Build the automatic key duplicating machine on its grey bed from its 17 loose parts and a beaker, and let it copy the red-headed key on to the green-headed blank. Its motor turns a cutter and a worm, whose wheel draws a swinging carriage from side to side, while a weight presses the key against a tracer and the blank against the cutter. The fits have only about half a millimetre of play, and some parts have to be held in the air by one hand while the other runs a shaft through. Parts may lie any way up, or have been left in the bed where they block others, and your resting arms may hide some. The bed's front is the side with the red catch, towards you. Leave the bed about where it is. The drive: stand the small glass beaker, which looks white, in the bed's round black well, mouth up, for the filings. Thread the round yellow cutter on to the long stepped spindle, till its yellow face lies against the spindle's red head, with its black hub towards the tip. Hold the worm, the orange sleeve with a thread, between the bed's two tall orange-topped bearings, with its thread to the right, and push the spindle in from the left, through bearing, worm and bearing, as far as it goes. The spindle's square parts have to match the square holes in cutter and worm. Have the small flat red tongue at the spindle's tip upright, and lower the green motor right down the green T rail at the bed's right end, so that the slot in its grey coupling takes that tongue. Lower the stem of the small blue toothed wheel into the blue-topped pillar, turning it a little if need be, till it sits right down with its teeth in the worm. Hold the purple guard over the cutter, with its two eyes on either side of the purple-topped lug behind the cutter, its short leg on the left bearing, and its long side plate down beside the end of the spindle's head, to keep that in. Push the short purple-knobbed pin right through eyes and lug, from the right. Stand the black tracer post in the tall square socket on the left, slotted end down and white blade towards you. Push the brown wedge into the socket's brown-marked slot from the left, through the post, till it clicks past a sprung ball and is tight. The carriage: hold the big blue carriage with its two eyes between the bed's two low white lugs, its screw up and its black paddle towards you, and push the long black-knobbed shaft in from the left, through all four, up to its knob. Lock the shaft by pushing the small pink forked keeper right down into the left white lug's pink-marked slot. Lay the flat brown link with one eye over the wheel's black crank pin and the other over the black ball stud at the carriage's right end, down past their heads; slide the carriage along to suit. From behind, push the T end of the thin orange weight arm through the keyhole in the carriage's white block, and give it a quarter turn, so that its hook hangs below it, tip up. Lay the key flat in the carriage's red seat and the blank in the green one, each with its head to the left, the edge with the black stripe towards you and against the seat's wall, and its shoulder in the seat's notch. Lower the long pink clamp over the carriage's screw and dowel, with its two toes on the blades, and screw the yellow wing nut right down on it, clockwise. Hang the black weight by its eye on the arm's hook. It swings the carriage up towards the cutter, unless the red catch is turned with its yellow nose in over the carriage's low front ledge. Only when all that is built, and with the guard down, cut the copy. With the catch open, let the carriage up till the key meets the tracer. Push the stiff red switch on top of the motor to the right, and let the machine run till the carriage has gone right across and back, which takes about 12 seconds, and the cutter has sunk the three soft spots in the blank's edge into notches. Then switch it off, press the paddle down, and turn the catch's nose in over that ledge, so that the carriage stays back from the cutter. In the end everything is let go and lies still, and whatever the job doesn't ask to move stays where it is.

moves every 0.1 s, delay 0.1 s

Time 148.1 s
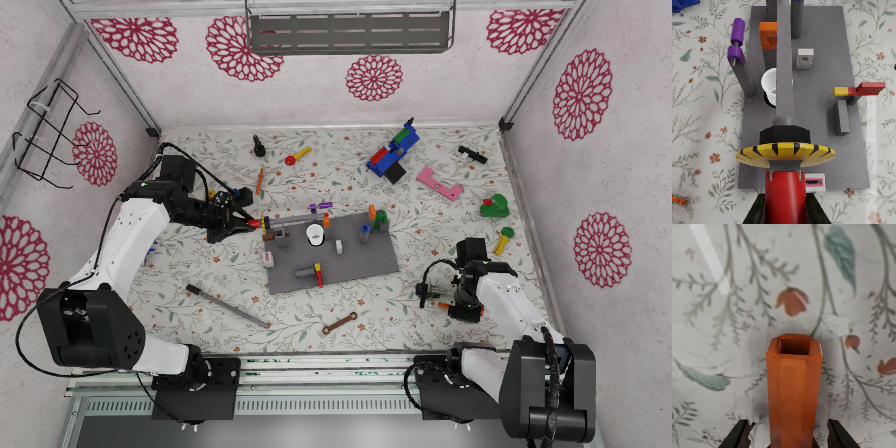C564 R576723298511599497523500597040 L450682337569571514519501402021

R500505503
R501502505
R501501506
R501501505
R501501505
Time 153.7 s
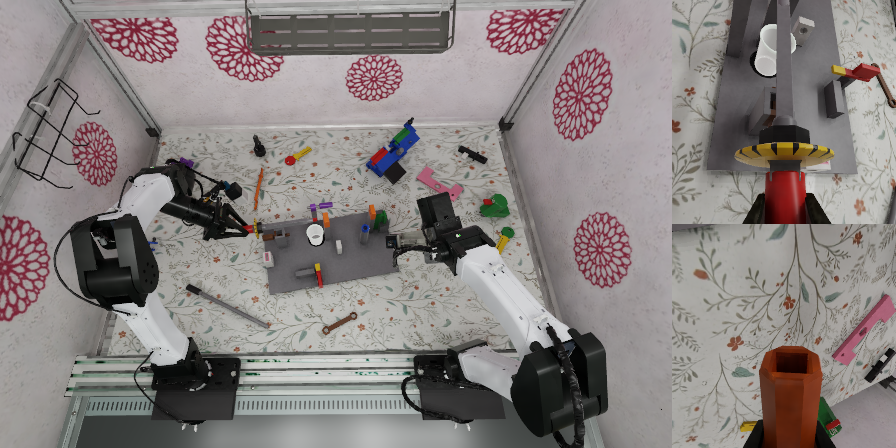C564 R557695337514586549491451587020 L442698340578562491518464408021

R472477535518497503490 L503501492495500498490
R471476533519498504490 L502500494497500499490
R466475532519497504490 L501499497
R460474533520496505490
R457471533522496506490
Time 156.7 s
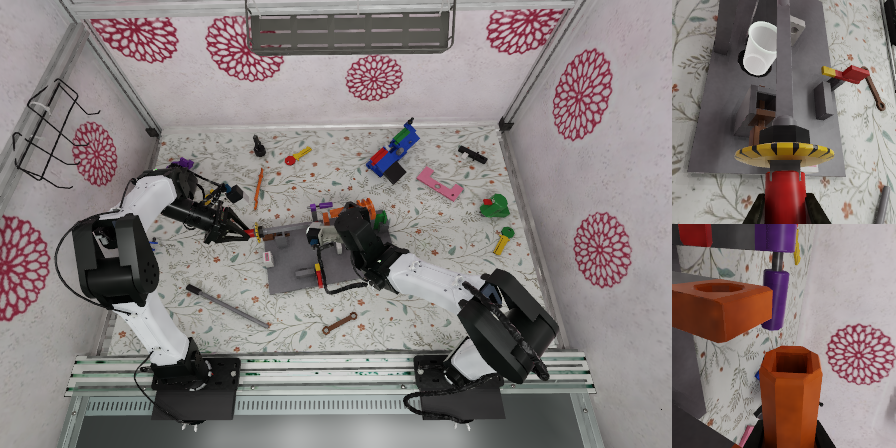C564 R505690353482546587485412544020 L443699338579560488518460410021

R495494501505501506490
R495494501505501506490
R495493502505501505490
R495492503505501505490
R497492503504501504490
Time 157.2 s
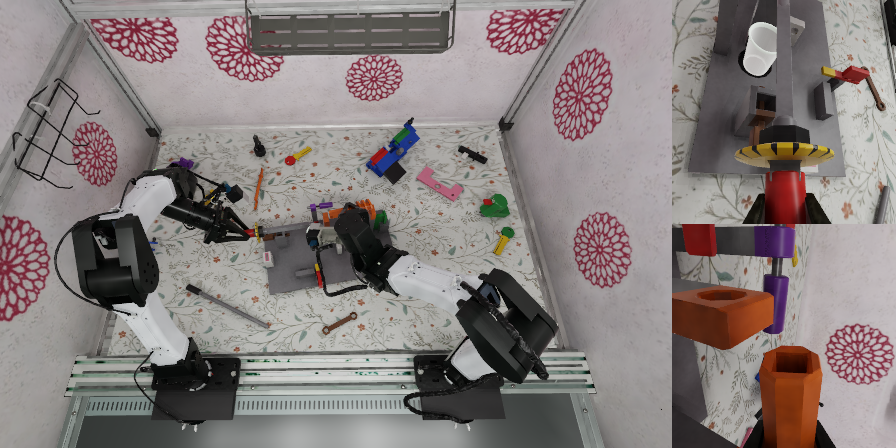C564 R505690353481544588487410543020 L443699338579561489518460410021

R498494502503501503490
R499497501
hold
hold
R500502499
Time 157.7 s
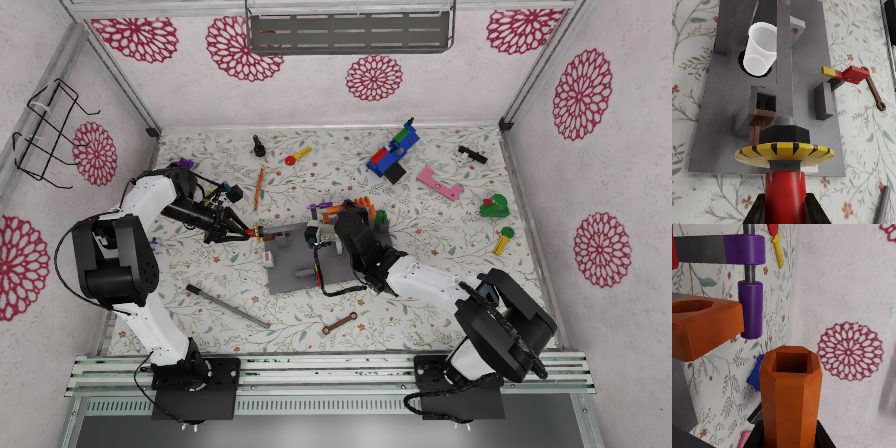C564 R504688354481540589491408539020 L443699338579561489518460410021

R500502499
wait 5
R501504500498500499490
R502507500498501500490
R502507500
R502508500498501499490
R502508500498500499490
R502506500
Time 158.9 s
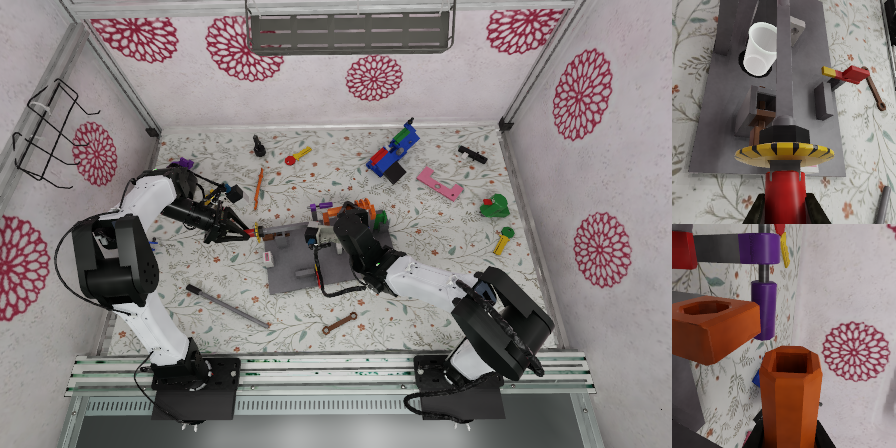C564 R504690353481542589491409541020 L443699338579561489518460410021

R502504500
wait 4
R499501500
R499502500
R499503500
R499504500
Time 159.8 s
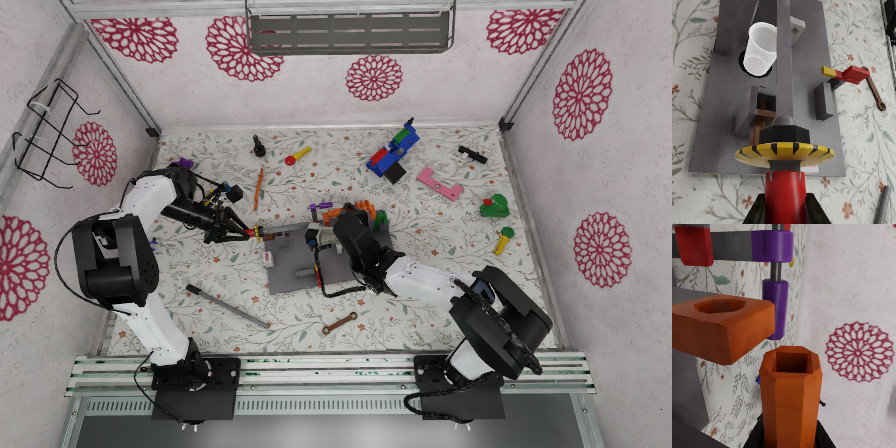C564 R504692353482543588490410542020 L443699338579561489518460410021

R499503500
R499503500
R499503501
R498502501
R498499501
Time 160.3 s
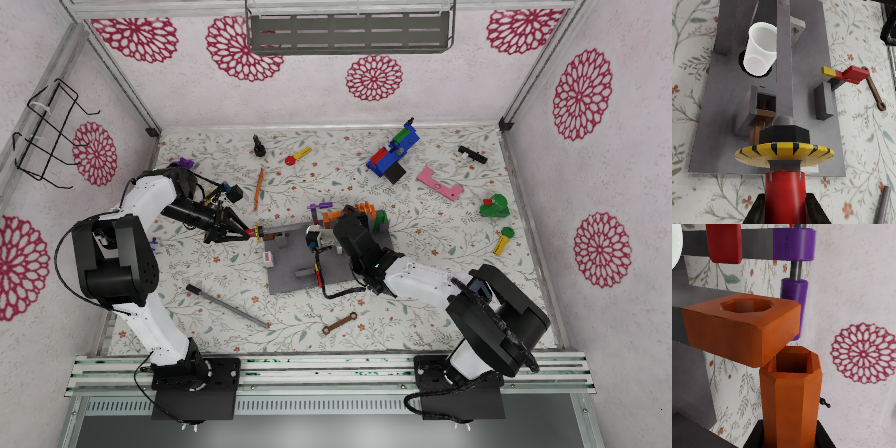C564 R505694353482544588489410543020 L443699338579561489518460410021

R498497501
R498496502
R498496502
R498496501
R499497501
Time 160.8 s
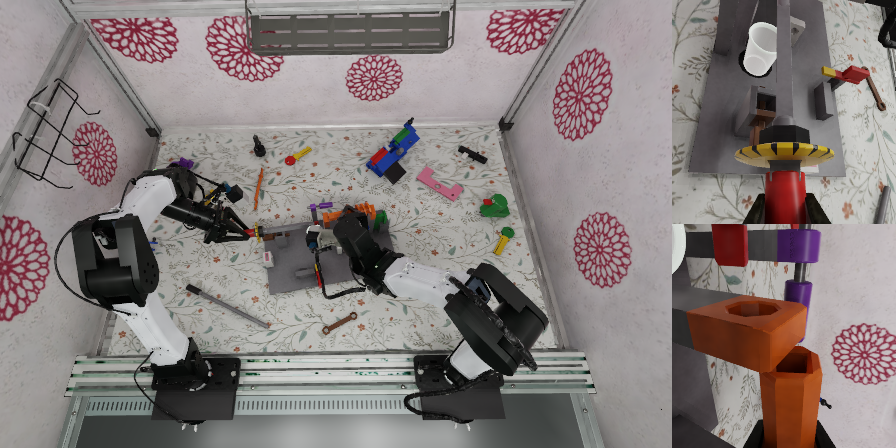C564 R504695353482544588489410543020 L443699338579561489518460410021

R499497501
R499497501
R499497501
R499497501
R499497501
R499498501
R499498501
R499498500
hold
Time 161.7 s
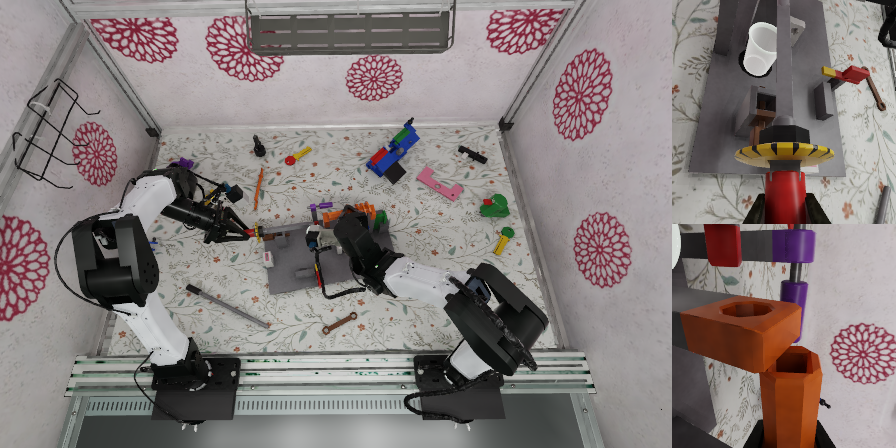C564 R504694353482543588490410542020 L443699338579561489518460410021

hold
R499501501501500501490
R498502501
R498506501
R499509501500501501490
R500510500
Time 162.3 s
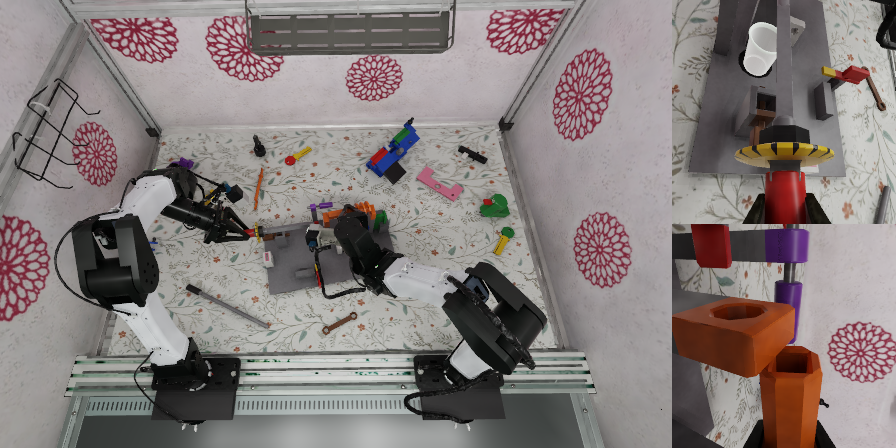C564 R504694354482542589491409541020 L443699338579561489518460410021

R501512499
R501513498498500498490
R502515498497500497490
R502515497497500497490
R502513497497500497490
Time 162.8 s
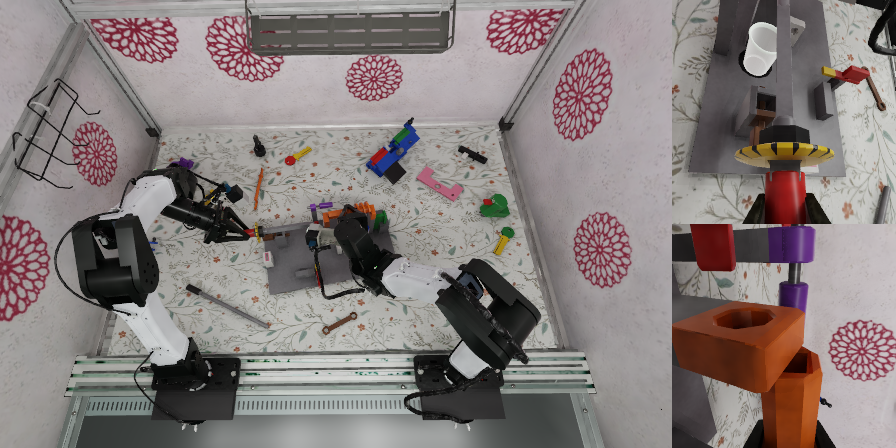C564 R504696354482541590493409540020 L443699338579561489518460410021

R502511497497500497490
R502510497497500497490
R502510497497500497490
R502510497497500497490
R502509497498499497490
R502508497498499498490
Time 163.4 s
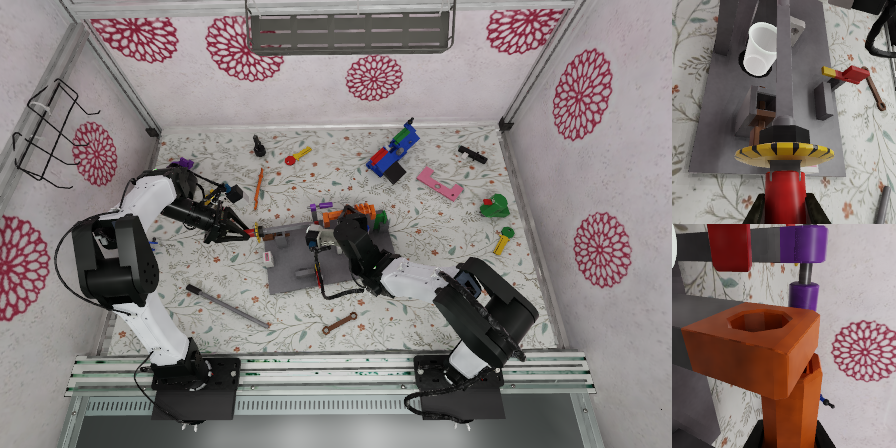C564 R504697354482541589493409541020 L443699338579561489518460410021

R502506497
R501503499
hold
hold
R501501499
R500501499
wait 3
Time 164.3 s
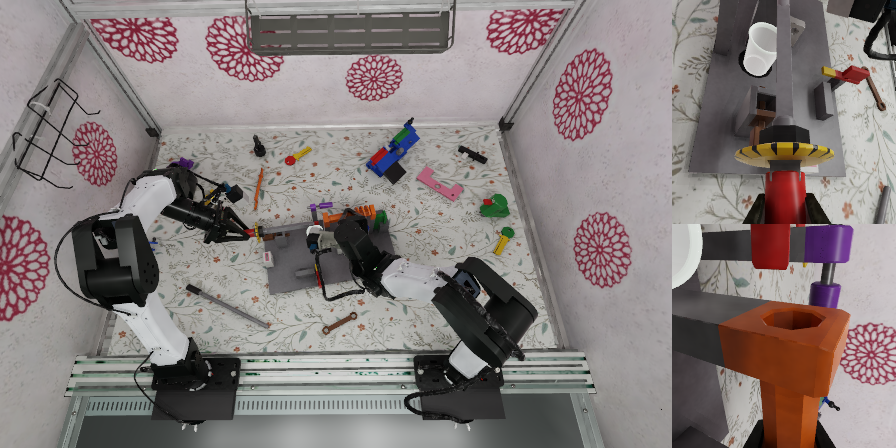C564 R504699353482543588491410542020 L443699338579561489518460410021

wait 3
L502500502501500499490
L504500505503499498490
L505500506503498497490
L508500503503499497490
L509497501502499497490
L509495501502499496490
L506494502501499496490
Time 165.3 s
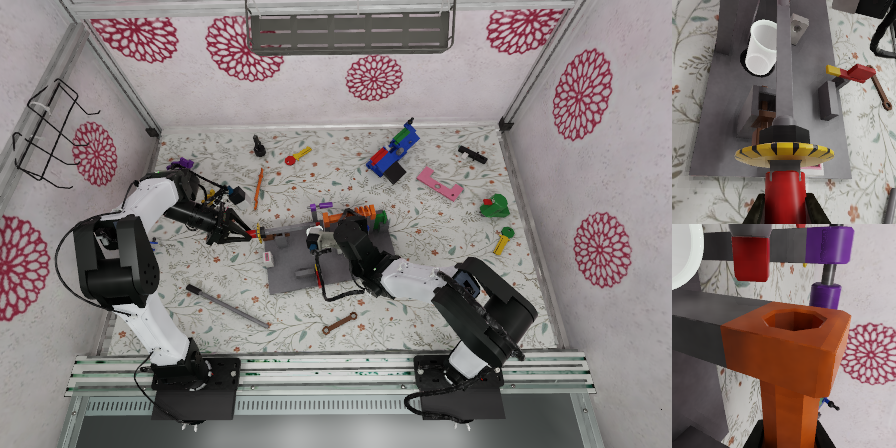C564 R504699353482543588491410542020 L444700338578561490518462409021

L505495503501499496490
L504495503501499496490
L504495503501499497490
L504495503501499497490
L503496503501499497490
L503497502
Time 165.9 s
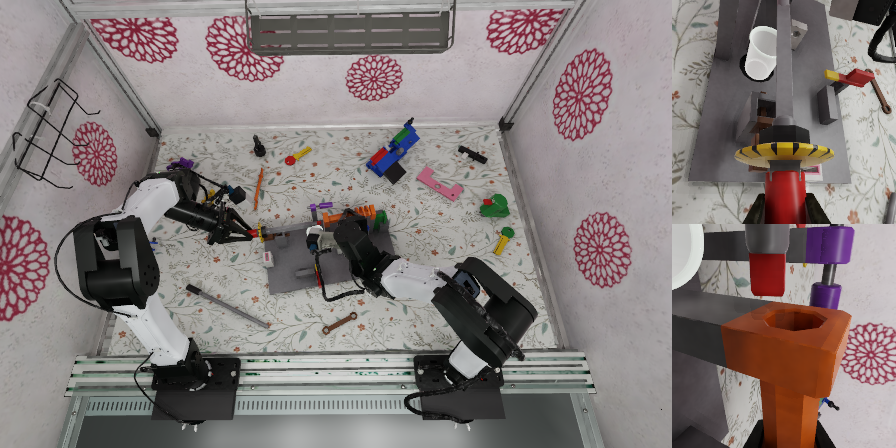C564 R504699353482543588491410542020 L445700338580560491518462409021

L502498501
hold
hold
hold
hold
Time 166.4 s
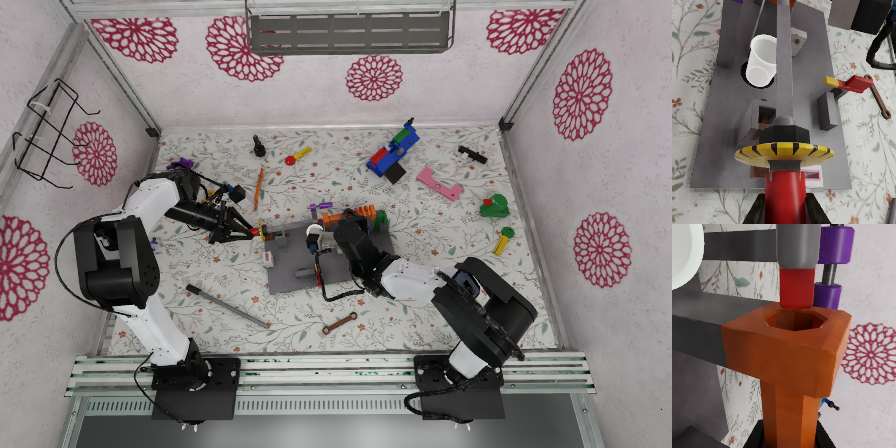C564 R504699353482543588491410542020 L445699339581558491518462409021

L501500500
L502500501
L503500501
L503500501
L503500501
L503500502
L503500501
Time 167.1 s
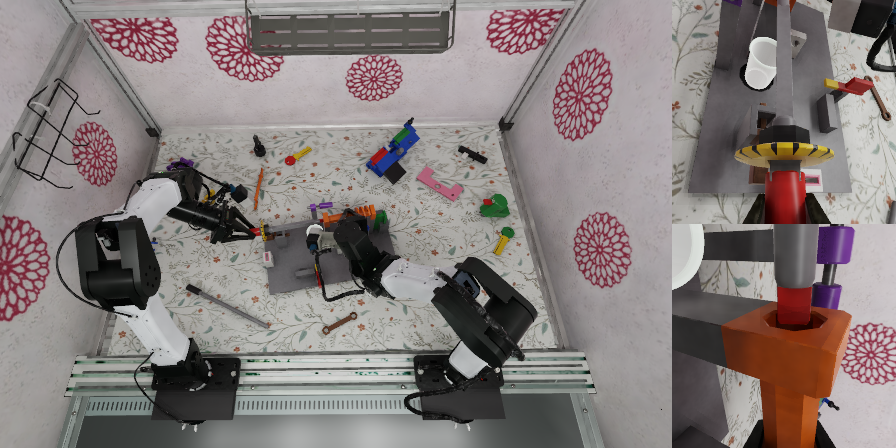C564 R504699353482543588491410542020 L446699339580559491518462409021

L504500501
L503500501
hold
hold
hold
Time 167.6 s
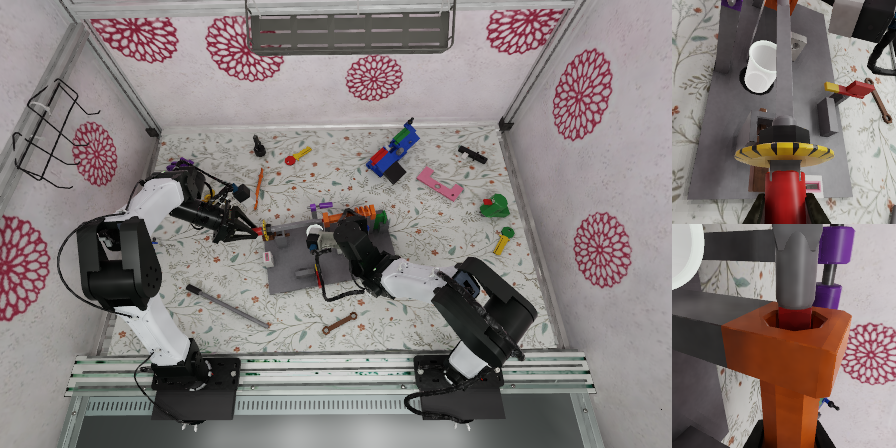C564 R504699353482543588491410542020 L448699339580559491518462409021

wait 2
L502500500
L505501501
L505500501
L503500501
hold
